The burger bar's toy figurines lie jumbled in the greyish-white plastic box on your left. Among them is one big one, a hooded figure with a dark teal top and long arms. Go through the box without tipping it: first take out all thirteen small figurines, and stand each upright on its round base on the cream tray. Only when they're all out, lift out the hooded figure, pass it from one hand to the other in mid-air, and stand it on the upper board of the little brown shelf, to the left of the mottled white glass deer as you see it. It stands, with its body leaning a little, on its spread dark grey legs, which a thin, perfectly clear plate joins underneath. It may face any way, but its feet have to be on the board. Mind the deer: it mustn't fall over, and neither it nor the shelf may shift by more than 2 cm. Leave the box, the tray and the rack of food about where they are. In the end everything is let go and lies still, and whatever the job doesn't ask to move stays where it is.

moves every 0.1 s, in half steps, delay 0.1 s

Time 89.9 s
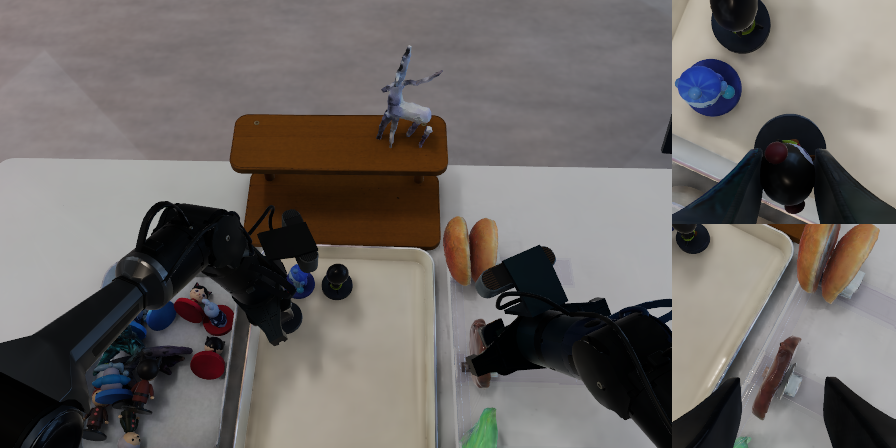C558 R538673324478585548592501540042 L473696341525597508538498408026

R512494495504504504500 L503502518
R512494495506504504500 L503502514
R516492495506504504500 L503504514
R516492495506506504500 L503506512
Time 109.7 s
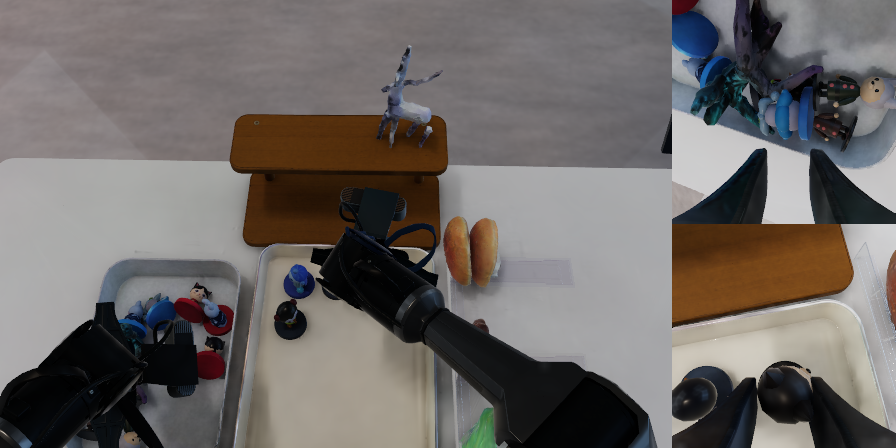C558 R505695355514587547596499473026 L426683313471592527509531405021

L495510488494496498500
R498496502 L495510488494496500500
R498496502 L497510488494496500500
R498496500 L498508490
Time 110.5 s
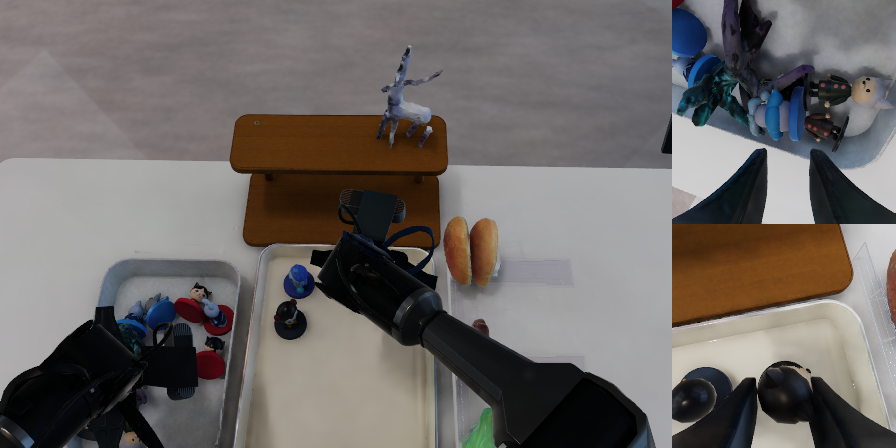C558 R505695355514587548596499473026 L426684312471593524511528405021

hold
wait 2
R500510502 L492518502
R500522506 L486538507500498500500
R500534506502500502490 L483556513
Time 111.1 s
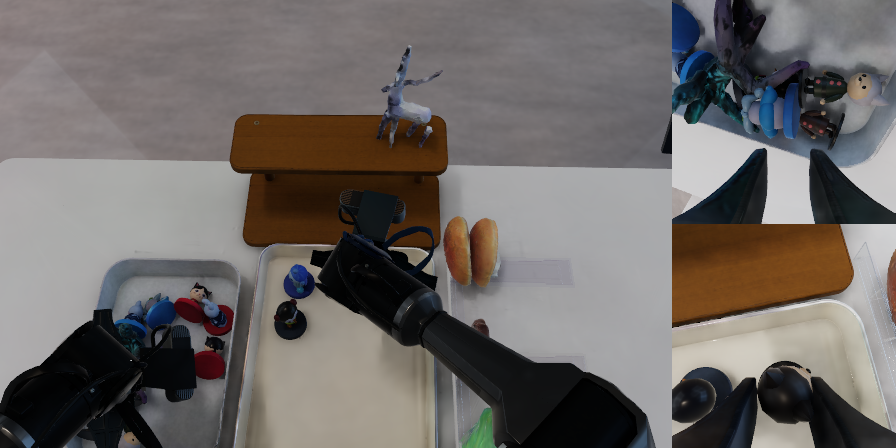C558 R505695355514587548596499473026 L425686311470593522512527404021

R500544506 L483564521
R502542506 L483554525506502498500
R504536504 L487544525508502498500
R504524504 L493528522508504500500
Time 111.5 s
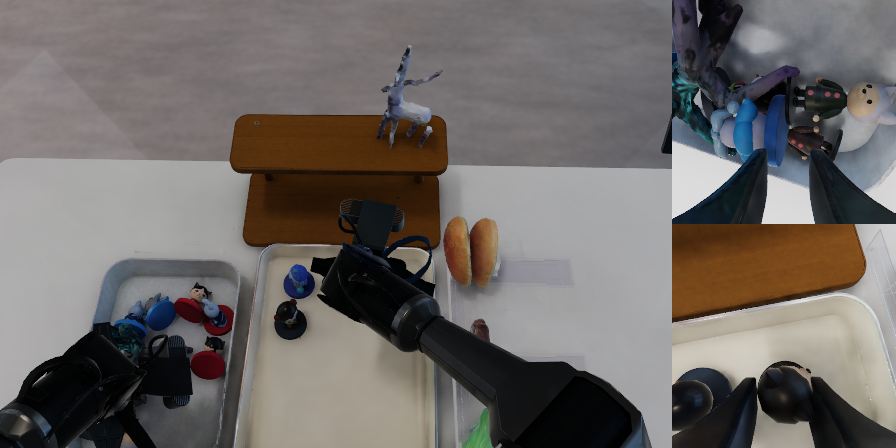C558 R504701355513586549596501474026 L421696312470593520515525404021

R504518504 L497518518506504500500
R504514504 L499510514
R506512502 L500504510
R506510502 L502500508
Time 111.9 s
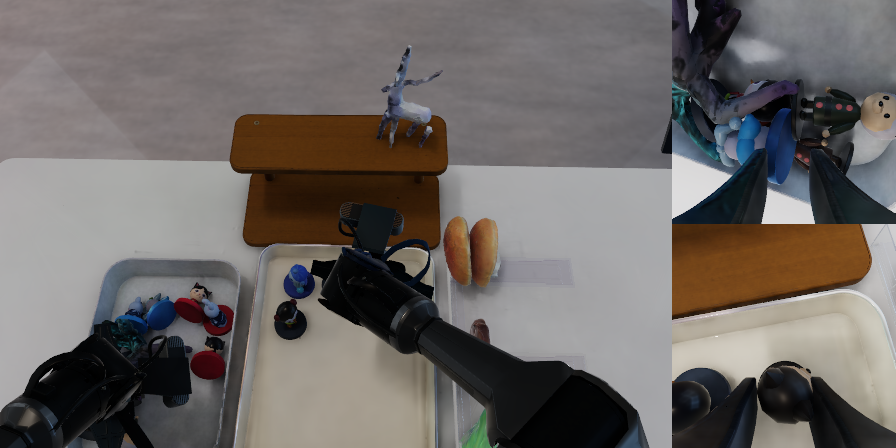C558 R504702355513586549596501474026 L420699313470593521515526405022

R506508502 L502498510504504500500
R506508502 L502498510504504500500
R506508502 L502498510504504500500
R504506502498500500516 L502498508504504500479
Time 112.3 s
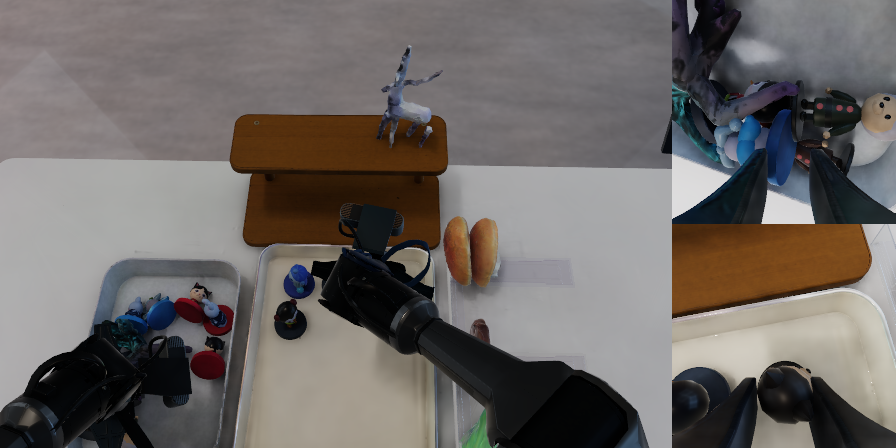C558 R504702355513586549596501474026 L420699313470593521515526405022

R502506502498500500516 L502500506502502500479
R502504502498500500513 L500500502502502500492
hold
hold
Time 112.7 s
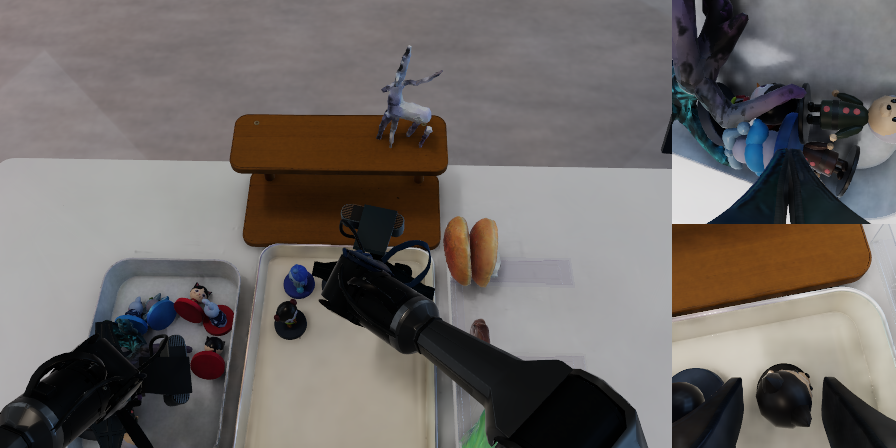C558 R505703355513586549596500473041 L420699314470593523514528405000

hold
hold
R498486496 L500488500
R498476492 L500476500
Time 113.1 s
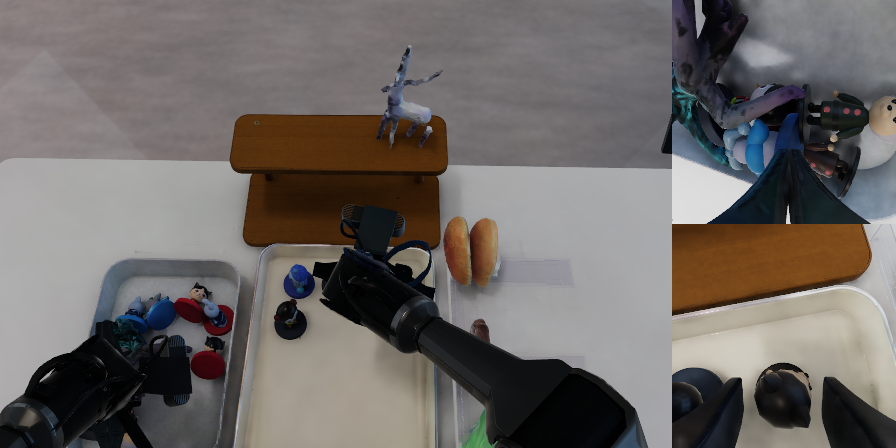C558 R505704355513587548596501473041 L420699314470593523513528405000

R497456484 L500452500
R495436476 L500434500
R486428465496500508500 L504422498500502498500
R476432455493500514500 L508420494500506498500
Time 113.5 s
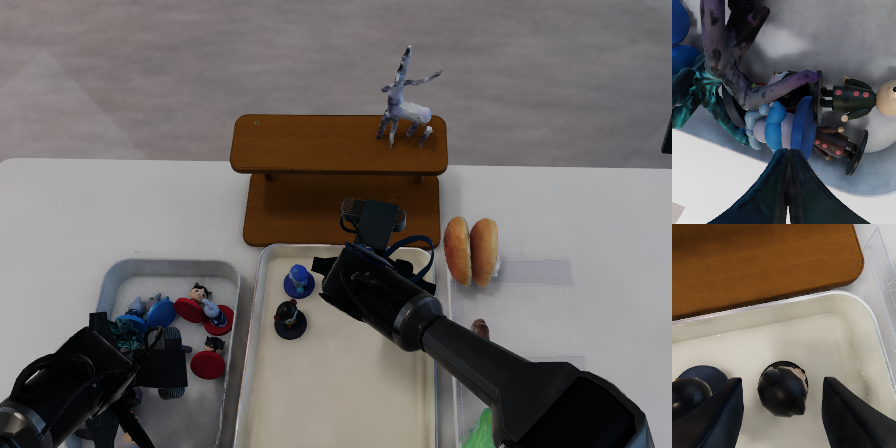C558 R504698354512587548596502473041 L420693315470592525512530405000

R465448448485498525528 L520440493504518498500
R459462444480498533528 L532460490506528496500
R455470440476498537515 L544480492510538494500
R457476440474498537500 L548490490510544494500
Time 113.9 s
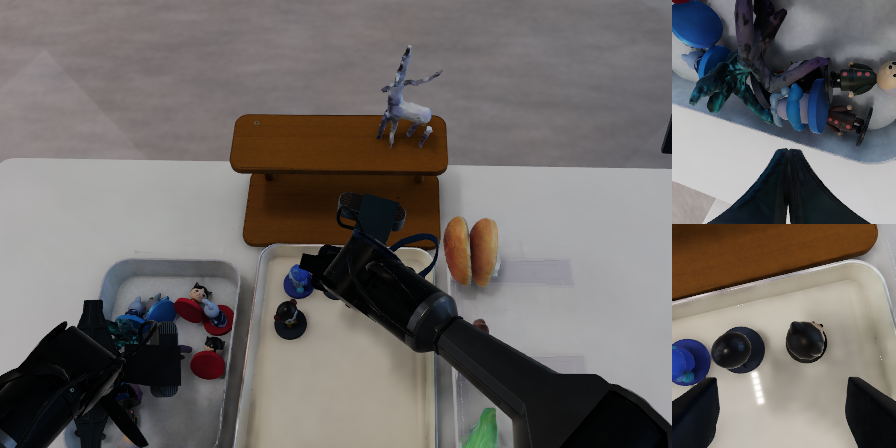C558 R498690347499591541595514473067 L423684315474591531503533406000

R459478440472498537500 L552496491512548493500
R459478442474498539500 L554494493514548493500
R455476444474498541500 L556494495516548493500
R453474444476498541500 L556494495516548493500
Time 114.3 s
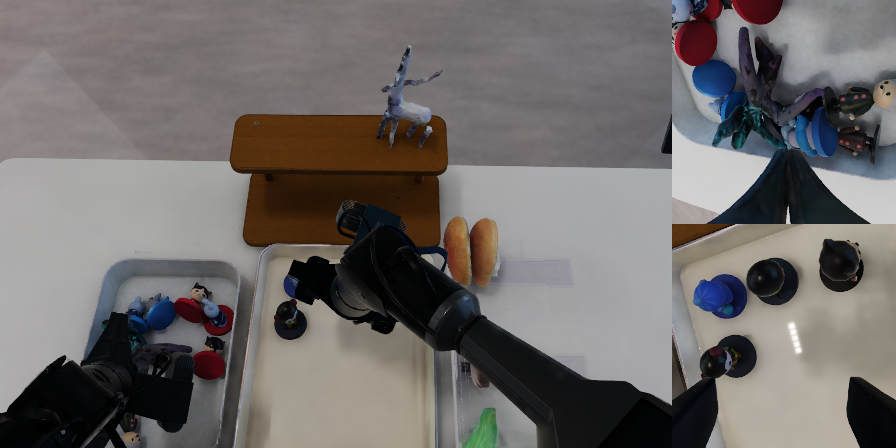C558 R491687337479594526591529469068 L430683313485590542480538410000

R453474444476498541500 L558494495516548495500
R453472444476500541500 L558492495516548495500
R451470444474502539500 L560492495516548495500
R451470442474502539500 L560490493518548495500
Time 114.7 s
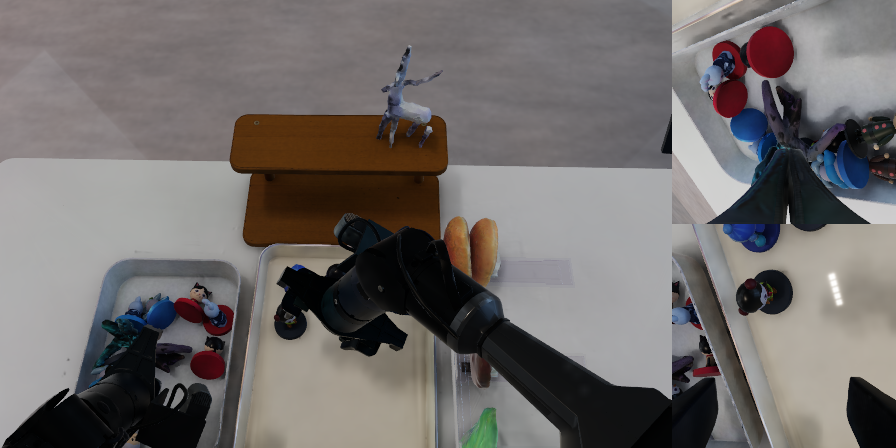C558 R484683328458590513582543463068 L438683312499586551458546422000

R451470442472502539500 L562492493518548495500
R453470444474502539500 L560492493518548497500
R468476462481502529500 L544492496512534497500
R470478467485504525500 L542490494512530497500
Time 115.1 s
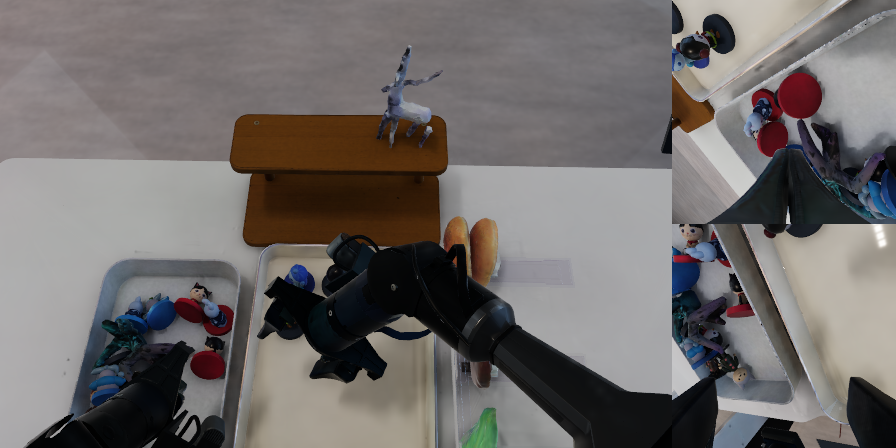C558 R476679319441581500572553455068 L446683311513581557440552439000

R472482469485504521500 L544490494512530497500
R472482469487502519500 L542492494512530497500
R477490473491500514500 L540492496512528497500
R481494481494500508500 L536492496510524498500
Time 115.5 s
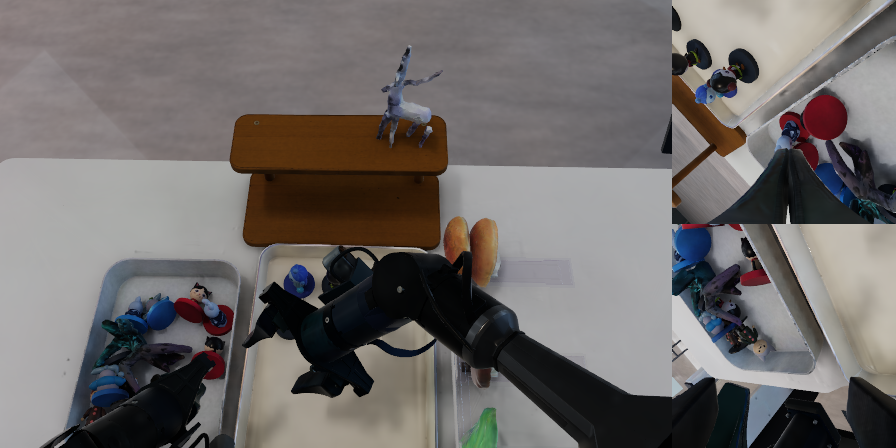C558 R472678316433574495565556448068 L452682311522578559432555453000

R483498483496498506500 L532490494510520498500
R483500485 L528492495508518498500
R483502485 L526494495508518498500
R485508485496496500500 L524492497508518500500
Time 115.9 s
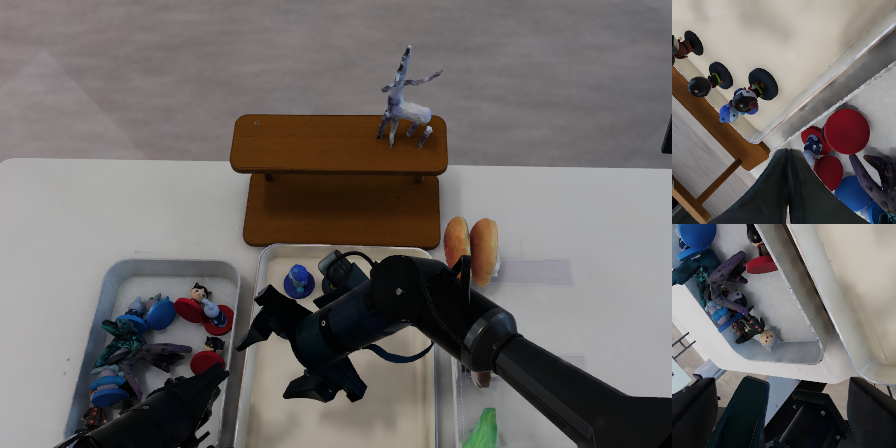C558 R470677314430571494563557447068 L456682310529575559427557462000

R485510487 L526492497508518500500
R487508489 L522492497506512498500
R489502489 L516494497502508498500
R492498490 L510496498
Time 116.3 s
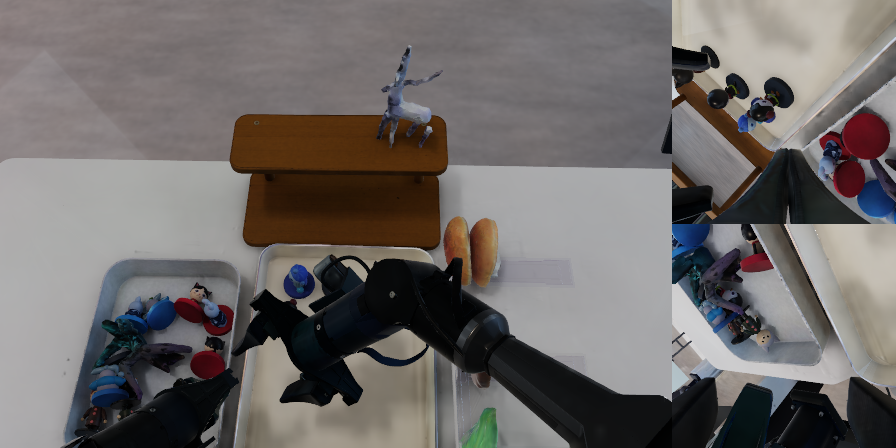C558 R469679314431572493564556447068 L458681310533573560425558470000

R492496490 L508496500
R492496490 L506496500
R494498492 L506496500
R496500494 L506496502
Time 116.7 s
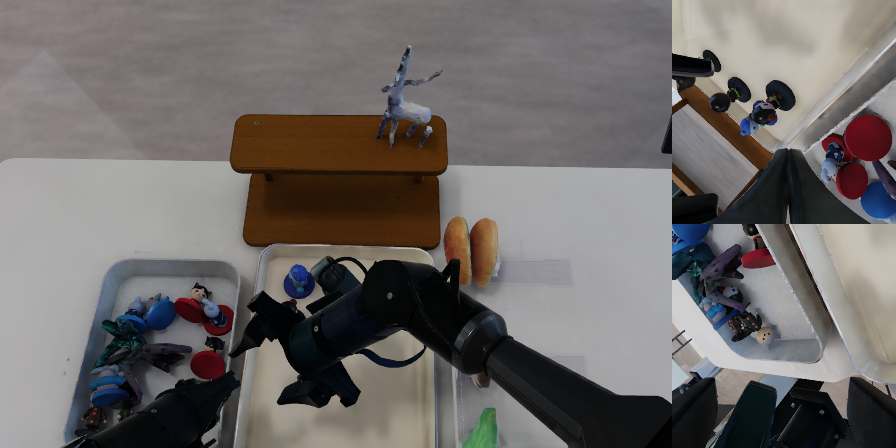C558 R469678313430571493564557448068 L459682309534573559424558471000

L506496502
L504496502
L502496502
hold
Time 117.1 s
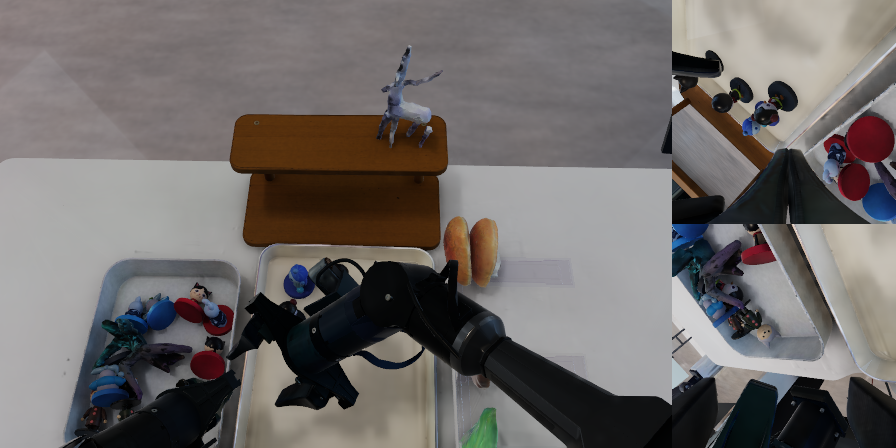C558 R468678312430571492564557448068 L459681309534573559424559471000

hold
hold
hold
L494500500498492494540
L488502501494484490540
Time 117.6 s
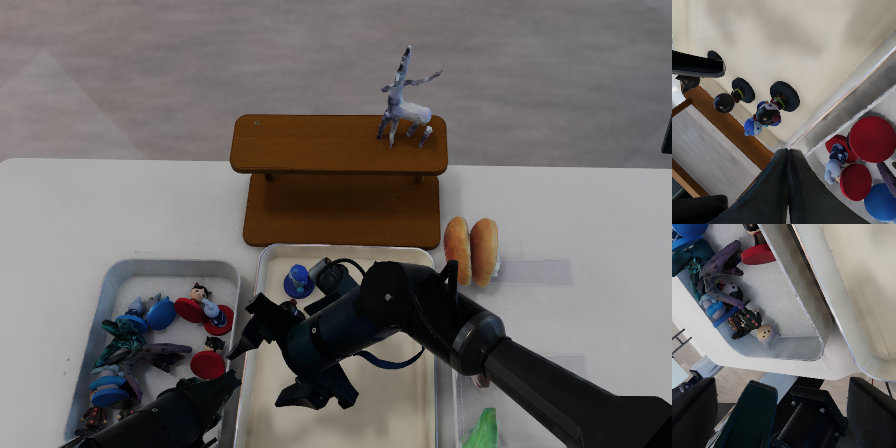C558 R468678312430571492564556447068 L460681309535573559424559471006

L480504501487472485540
L472506499485464479527
L466506498483460477513
L462508496481458477500
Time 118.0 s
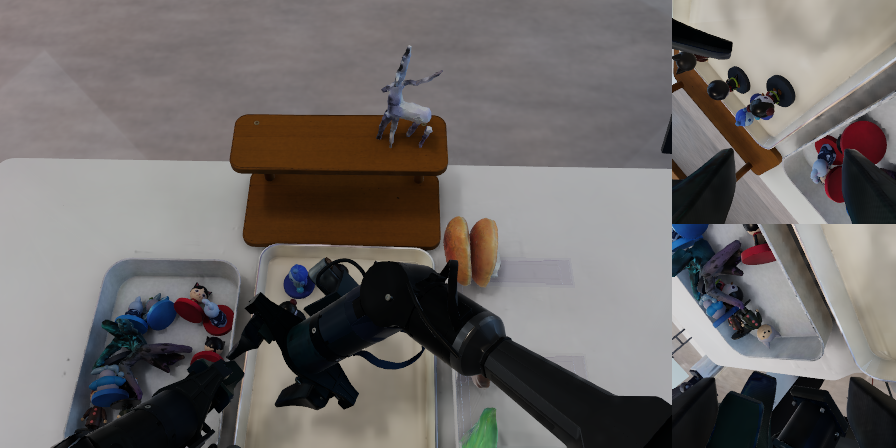C558 R468678312430571492564556447068 L458681310534573560435564459056

L460512494479458477500
L460512494479458477500
L460514492481458477500
L462514492481458477500
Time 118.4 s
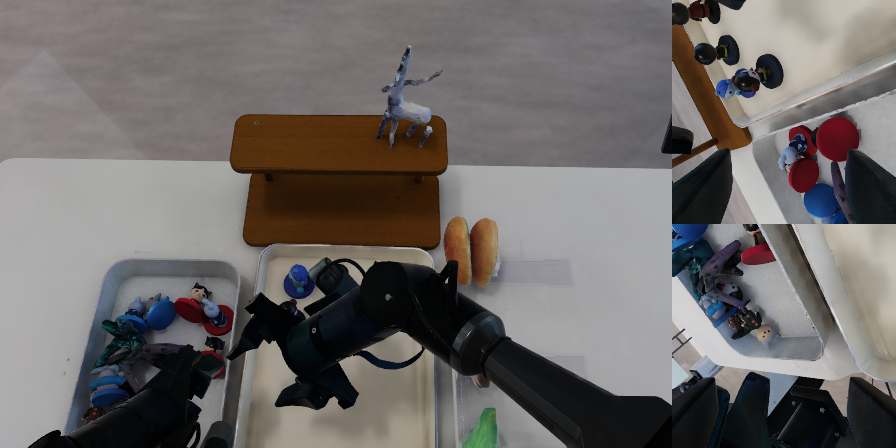C558 R468678312430571492564556447068 L453681311531574560455567441058

L462514492481456477500
L464512492481456477500
L464512492481456477500
L464512492481458477500
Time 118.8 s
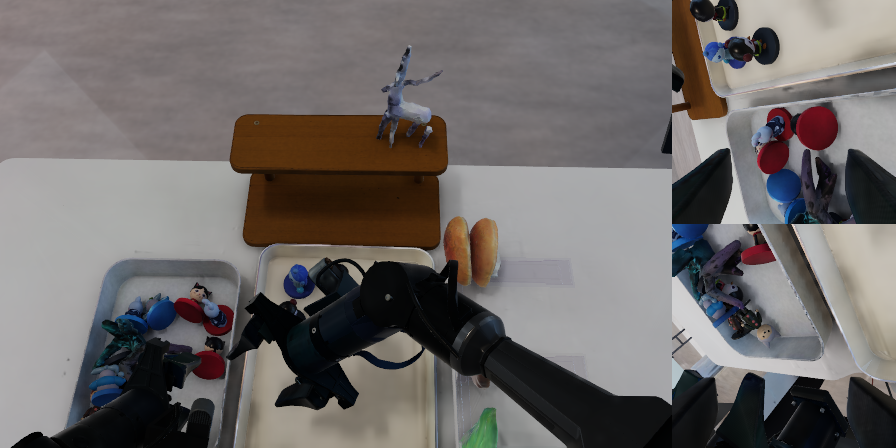C558 R468678312430571492564556447068 L448681311527575561479566428058

L463512490481458477500
L463514490481458475500
L465514490483456475500
L467514490483456475500
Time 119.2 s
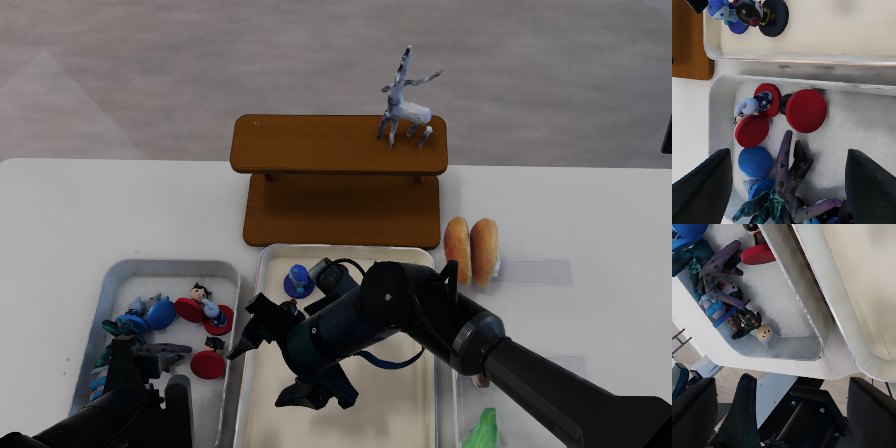C558 R468678312430571492564556447068 L443682311524576560505561421058

L467512490483456475500
L467512490483458475500
L469512488485458475500
L469512488485458475500
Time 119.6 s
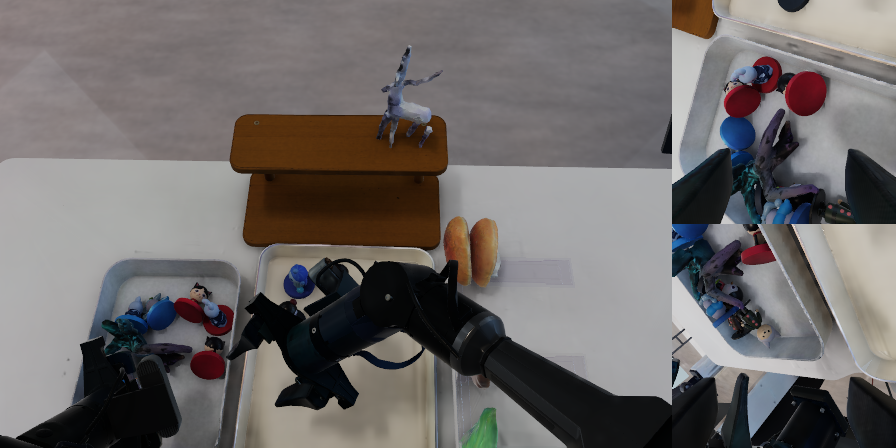C558 R468678312430571492564556447068 L439682312520577560532553421058

L469512490485456475500
L469512490485458475500
L471512489485458475500
L471512487485458475500
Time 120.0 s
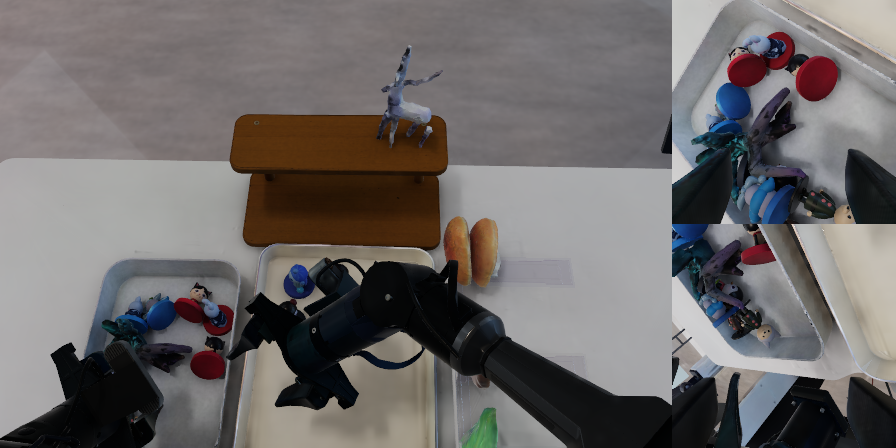C558 R468678312430571492564556447068 L434683312517578560556542429058

L473512487487458475500
L473510489487456473500
L473510489487456473500
L475510487487458473500
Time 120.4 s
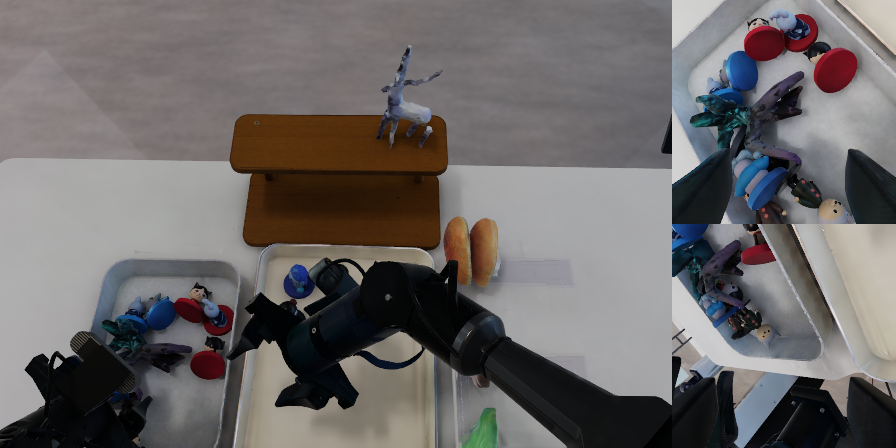C558 R468678312430571492564556447068 L430683312514579559577529443058

L475510489489458473500
L475510489489458473500
L475510489489458473500
L477512489489458473500
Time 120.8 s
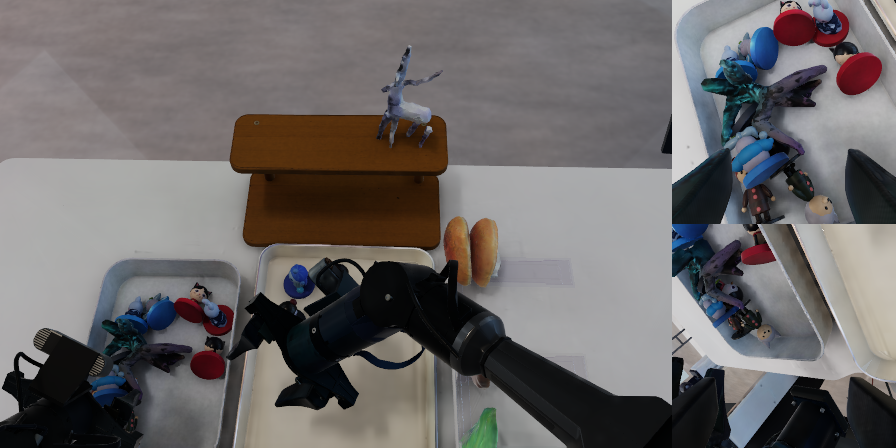C558 R468678312430571492564556447068 L425683312512580559591515462058

L477510489489458473500
L477510489491458472500
L479510489491458470500
L480510491491458470500
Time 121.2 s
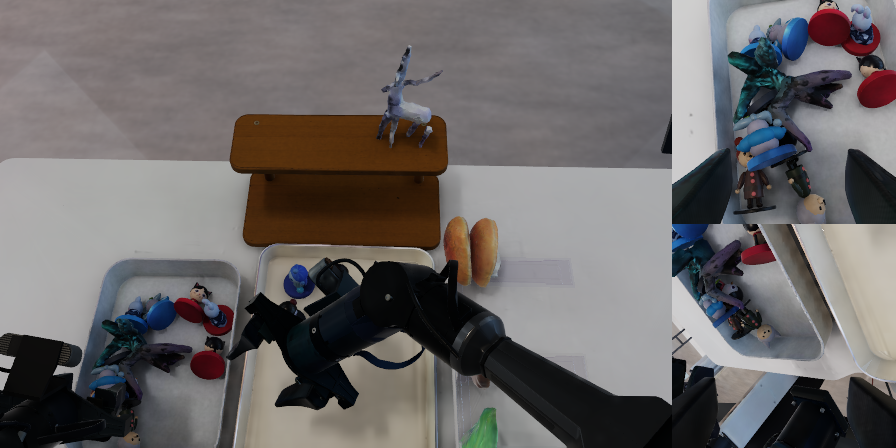C558 R468678312430571492564556447068 L421683312509580559599501484058

L480512491491458470500
L480514491491460470500
L481514489491462470500
L485516489489464473500
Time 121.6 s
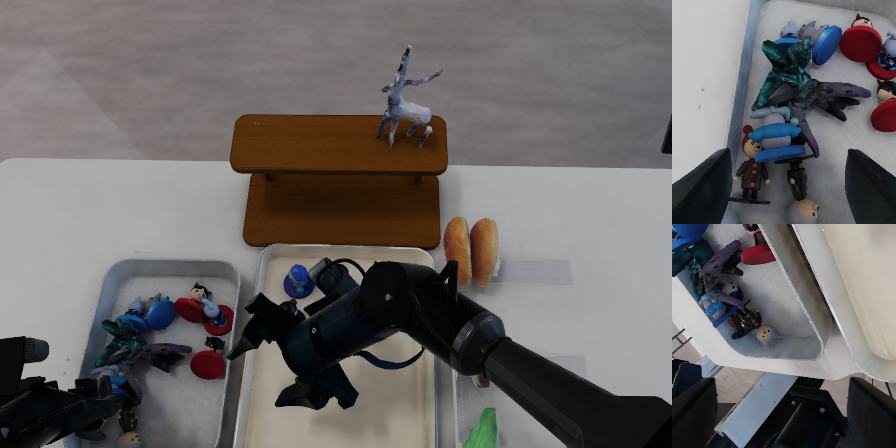C558 R468678312430571492564556447068 L416684312507580560599486507058

L497522486487476479500
L505524486487486485500
L509526484487494489500
L511528481488498491500
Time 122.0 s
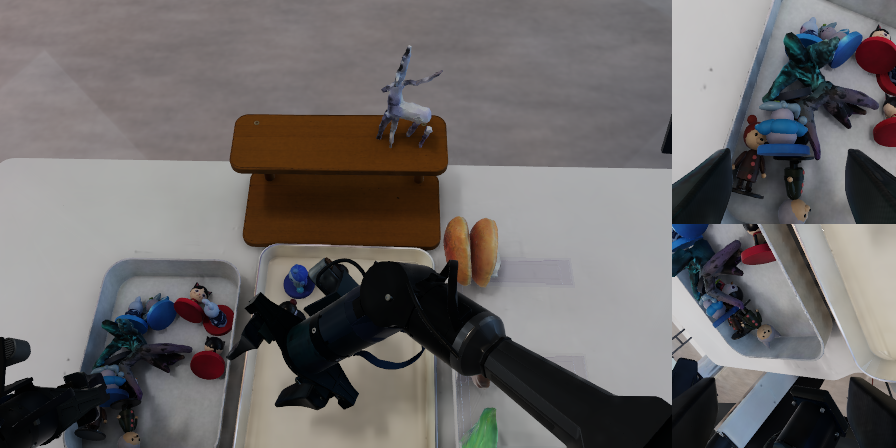C558 R468678312430571492564556447068 L415686312507581558595477521058

L509524484490500493500
L509524484490500493500
L511524483490500493500
L511520483490502495500
